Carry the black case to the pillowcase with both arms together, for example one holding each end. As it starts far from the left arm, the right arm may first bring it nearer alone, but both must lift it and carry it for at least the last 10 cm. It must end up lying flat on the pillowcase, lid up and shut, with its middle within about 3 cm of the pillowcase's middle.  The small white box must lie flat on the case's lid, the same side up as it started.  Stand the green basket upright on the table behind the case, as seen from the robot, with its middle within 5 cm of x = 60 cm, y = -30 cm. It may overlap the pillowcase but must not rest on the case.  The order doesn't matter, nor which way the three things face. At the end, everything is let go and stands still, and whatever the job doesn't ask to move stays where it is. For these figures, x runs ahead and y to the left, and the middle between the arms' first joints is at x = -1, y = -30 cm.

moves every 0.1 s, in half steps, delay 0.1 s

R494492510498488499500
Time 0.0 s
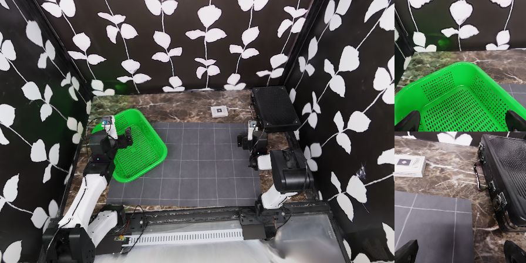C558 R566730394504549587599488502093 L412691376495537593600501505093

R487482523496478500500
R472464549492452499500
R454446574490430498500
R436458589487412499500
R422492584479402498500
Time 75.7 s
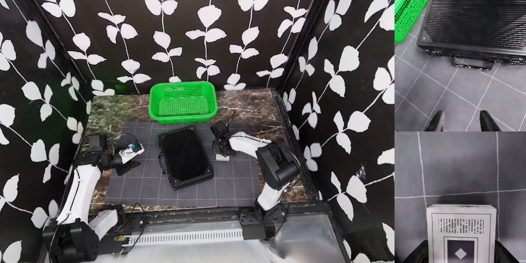C558 R529737373500596529600503492064 L434708347551576539548513413039

R430338486506476502490
R394406459497468497490
R369460440494464493490
R356498444492464493490
R355508454496468494490
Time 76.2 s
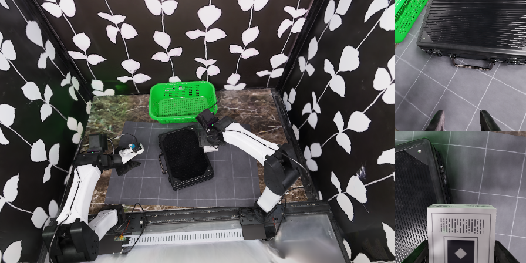C558 R509714370491594532599505513064 L434708347551576539548513413039

R366508469501474498490
R374504477504478501490
R416514489506488502490
R449524498506494502490
R481526505505500504490
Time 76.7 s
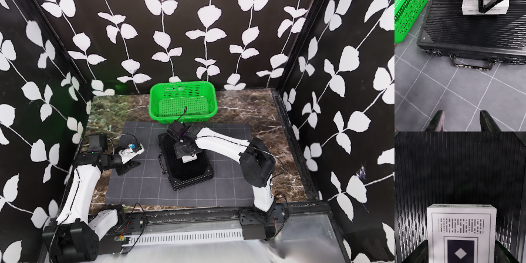C558 R485721362488596526595503532064 L434708347551576539548513413039

R487526510507502505490
R492520510506504502490
R491512512506504502490
R494506510506504502490
R497506507
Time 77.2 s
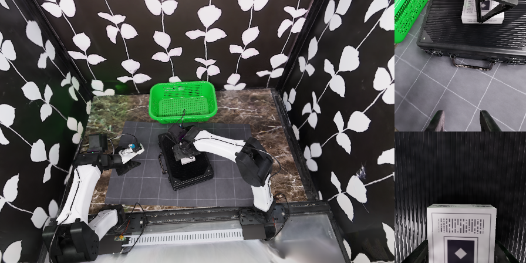C558 R483726363487595527594504533064 L434708347551576539548513413039

R498506506
R500506504
R501506503
R501504503
R500504500
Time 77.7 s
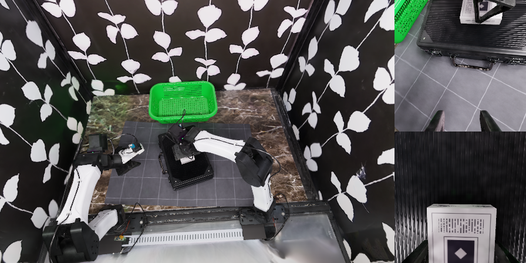C558 R483726363486595528595504532064 L434708347551576539548513413039

R500504500
R500504500
R500504500
R500504500
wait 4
R500504500500500500524
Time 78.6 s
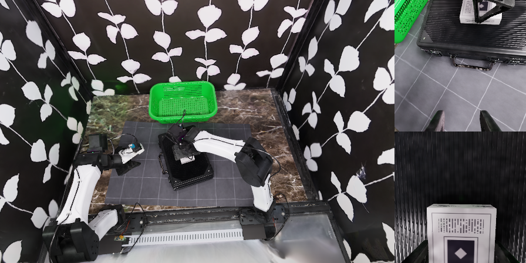C558 R483726363487595529595504531064 L434708347551576539548513413039

R500504500500500500524
R500502500500500500521
R501494498
R501494496
R501494496
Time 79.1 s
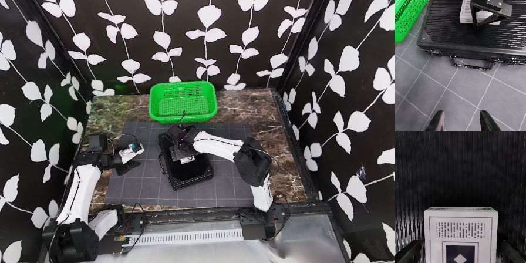C558 R483727364488595530595503531087 L434708347551576539548513413039

R503480493
R505468487
R513436477
R519404467
R559386465
R591374469503498510500
R631390472503498508500
R656416475
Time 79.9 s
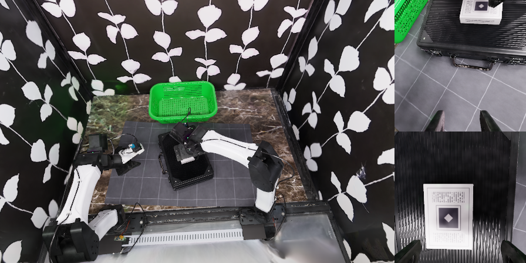C558 R492715359487595530595503530087 L434708347551576539548513413039

R642442476
R621452476496492499500
R581462478497490501500
R556472479497488501500
R529480481497488501500
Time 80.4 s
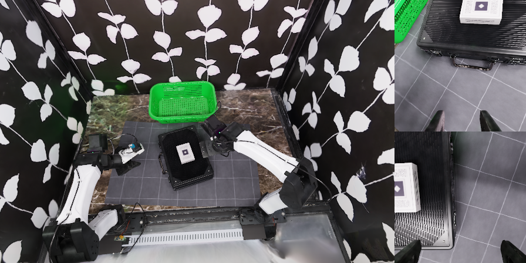C558 R518705357488595530596503527087 L434708347551576539548513413039

R512482485499490502500
R504482489501492503500
R505482491500494504500
R505482491500496504500
R505482491
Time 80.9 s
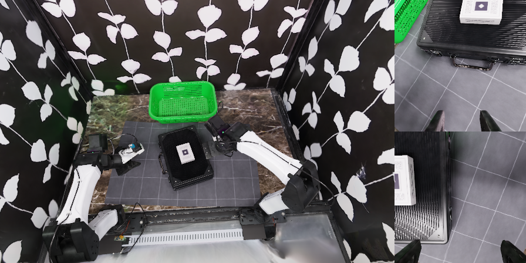C558 R519705356488595528595503530087 L434708347551576539548513413039

R503484493
R501488496
R501494498
hold
R499496502
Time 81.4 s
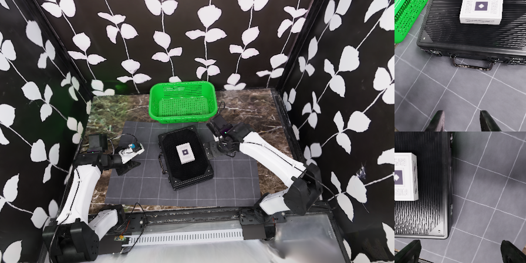C558 R520703355487595528595504532087 L434708347551576539548513413039

R497496503
R497496503
R499496504
R499496504
R497496503
R497496503
R497496503
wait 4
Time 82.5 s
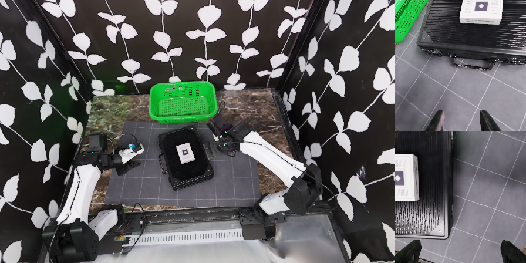C558 R520703355486595528595504532087 L434708347551576539548513413039

hold
hold
hold
hold
hold
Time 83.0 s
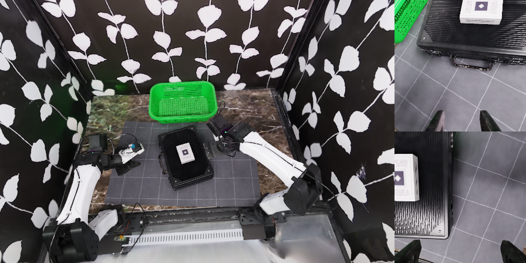C558 R520703355486595528595504532087 L434708347551576539548513413039

hold
hold
hold
hold
hold
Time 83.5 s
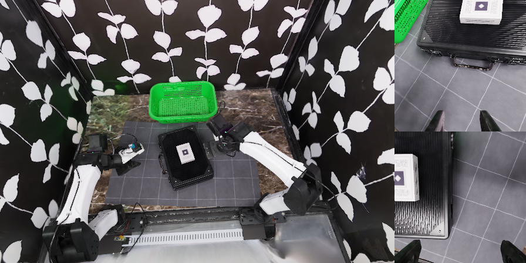C558 R520703355486595528595504532087 L434708347551576539548513413039

done
